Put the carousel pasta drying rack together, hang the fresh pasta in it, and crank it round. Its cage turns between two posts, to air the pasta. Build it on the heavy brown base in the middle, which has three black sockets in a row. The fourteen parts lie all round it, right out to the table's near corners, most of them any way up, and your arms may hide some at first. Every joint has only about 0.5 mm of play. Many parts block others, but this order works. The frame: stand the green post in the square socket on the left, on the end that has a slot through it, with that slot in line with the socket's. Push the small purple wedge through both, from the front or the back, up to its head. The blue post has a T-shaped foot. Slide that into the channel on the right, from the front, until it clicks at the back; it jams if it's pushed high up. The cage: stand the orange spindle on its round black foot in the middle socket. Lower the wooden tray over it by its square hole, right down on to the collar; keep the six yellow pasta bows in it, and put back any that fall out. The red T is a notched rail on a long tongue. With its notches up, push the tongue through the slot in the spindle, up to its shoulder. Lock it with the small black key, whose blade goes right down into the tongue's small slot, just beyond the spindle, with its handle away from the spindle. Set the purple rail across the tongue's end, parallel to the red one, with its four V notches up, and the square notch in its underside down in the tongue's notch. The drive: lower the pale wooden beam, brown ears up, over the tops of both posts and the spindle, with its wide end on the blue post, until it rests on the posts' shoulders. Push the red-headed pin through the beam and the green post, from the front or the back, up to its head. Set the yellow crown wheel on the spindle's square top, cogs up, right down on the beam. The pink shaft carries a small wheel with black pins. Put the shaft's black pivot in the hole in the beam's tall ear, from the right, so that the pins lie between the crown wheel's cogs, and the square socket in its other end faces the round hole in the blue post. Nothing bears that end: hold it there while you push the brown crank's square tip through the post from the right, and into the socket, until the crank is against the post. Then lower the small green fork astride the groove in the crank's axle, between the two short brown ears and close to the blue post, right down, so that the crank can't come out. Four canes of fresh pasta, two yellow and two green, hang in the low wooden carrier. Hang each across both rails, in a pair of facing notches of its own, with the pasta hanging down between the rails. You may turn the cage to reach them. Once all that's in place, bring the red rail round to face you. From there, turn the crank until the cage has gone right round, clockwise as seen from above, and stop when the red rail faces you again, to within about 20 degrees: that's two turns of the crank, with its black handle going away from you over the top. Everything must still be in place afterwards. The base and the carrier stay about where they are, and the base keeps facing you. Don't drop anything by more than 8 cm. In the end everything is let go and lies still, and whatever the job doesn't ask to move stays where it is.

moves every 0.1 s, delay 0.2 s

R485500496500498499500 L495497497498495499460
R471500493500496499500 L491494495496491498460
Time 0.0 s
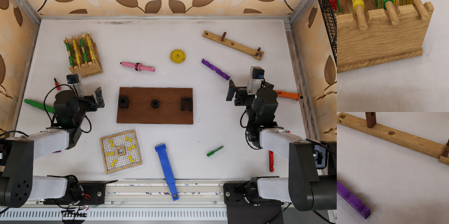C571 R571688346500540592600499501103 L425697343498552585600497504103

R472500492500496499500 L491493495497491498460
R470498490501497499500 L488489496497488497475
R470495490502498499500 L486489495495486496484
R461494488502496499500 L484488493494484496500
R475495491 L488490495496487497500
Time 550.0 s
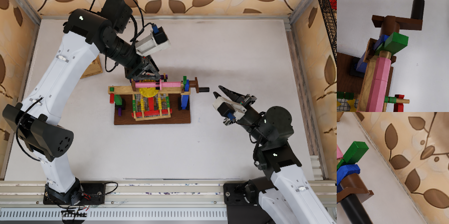C571 R538652321434515574549434557021 L495648330570570486518464408027

R499487487520470484500
R496484488519475488500
R496484489518478490500
R496486490517481492500
R499487493516483492500
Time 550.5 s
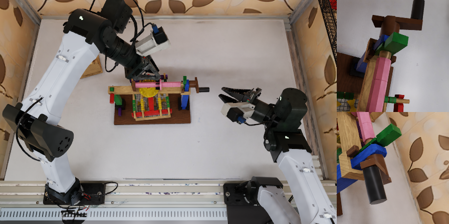C571 R540656320420522556522424561021 L495648330570570486518464408027

R500485495515487494500
R499484495515488495500
R499485496514488496500
R500485498513489496500
R501485499513490497500
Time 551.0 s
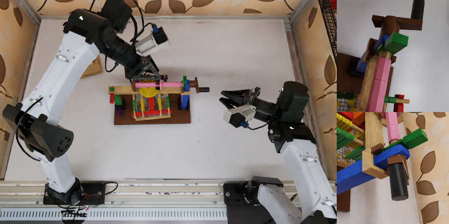C571 R541660318416527547507420559021 L495648330570570486518464408027

R500484498513491498500
R499482498512493499500
R498480499512494500500
R498477500511495501500
R498477501511495502500
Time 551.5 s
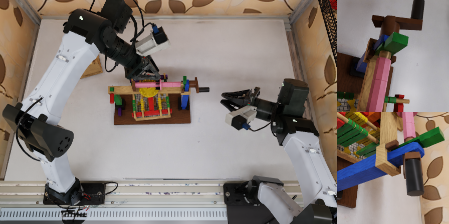C571 R542662318415530543500419558021 L495648330570570486518464408027

R498476502511496502500
R498477502511496503500
R498479502510497502500
R499484502508498501500
R499489501505499501500
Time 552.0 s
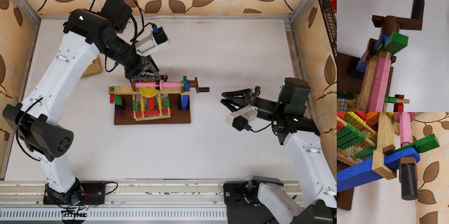C571 R542659318413527542500416554021 L495648330570570486518464408027

R500494500
hold
hold
R500502500
R500503500
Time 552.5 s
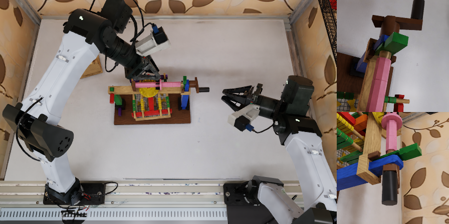C571 R542656318412524542499413549021 L495648330570570486518464408027

R500502500
R500502500
R500503500
R500503500
R500502500
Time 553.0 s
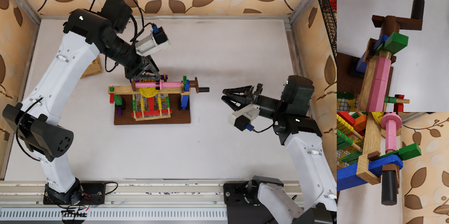C571 R542656318412524542500413550021 L495648330570570486518464408027

R500503500
R494502506500501499509
R487502512501502499509
R480505514501502500505
R478508514
R485508513
R488506513500502500500
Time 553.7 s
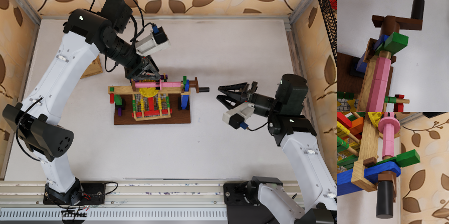C571 R536656320412524541500413549029 L495648330570570486518464408027

R489505511
R490506509
R491506507
R492507507
R491508506
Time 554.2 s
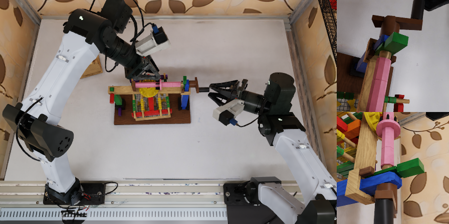C571 R532657323412523542500413549029 L495648330570570486518464408027

R493508505
R493508504498500499500
R493508503
R494507503
R496505503
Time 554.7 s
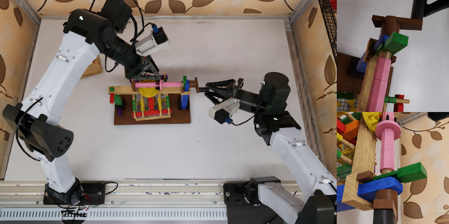C571 R529659324412524542500413550029 L495648330570570486518464408027

R498504503
R498503503
R498504502
R497504502
R498503502
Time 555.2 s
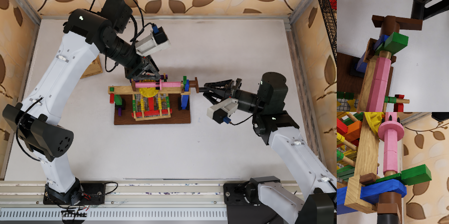C571 R529659324413525542500413550029 L495648330570570486518464408027

R499502501
hold
hold
hold
R500501500500499500470
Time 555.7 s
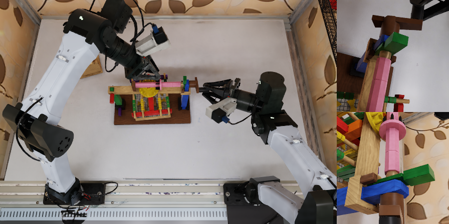C571 R528660325413525542499413550029 L495648330570570486518464408027

R500501500500499500470
R500501500500499500486
R500499499500499500486
R500499499500500500486
hold
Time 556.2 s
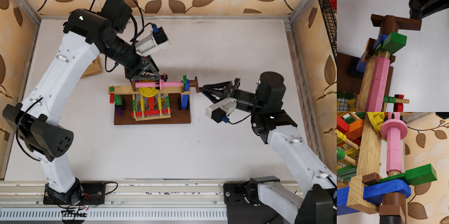C571 R528660325413525542499414550014 L495648330570570486518464408027

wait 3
R501499500
R502498501
R502496503
R502493505
R501489509
R501486512
R501487515
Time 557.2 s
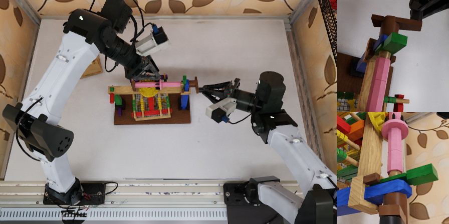C571 R528659325413526541499414551014 L495648330570570486518464408027

R501490515
R501493516
R501494517501500500490
R502497518
R502499518
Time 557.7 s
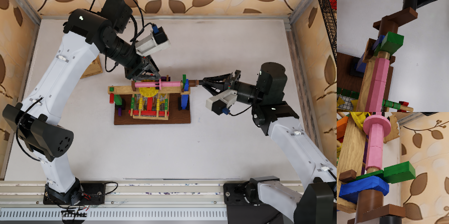C571 R528656330412525541499414551014 L495648330570570486518464408027

R502501518502501500490
R502503518
R502505517
R502507516
R502508514
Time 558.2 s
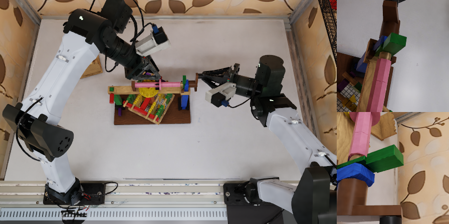C571 R528657336412525541499414550014 L495648330570570486518464408027

R501509513503500500490
R501510511
R501510510503500500490
R502510506
R502511503
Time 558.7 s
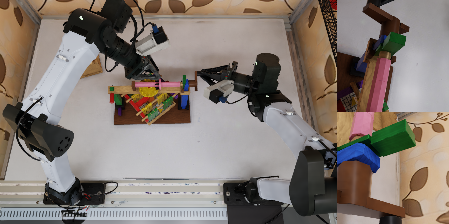C571 R528661339412525541499414551014 L495648330570570486518464408027

R502510502
R502510501
R502510500
R502510500
R501510500499500500490
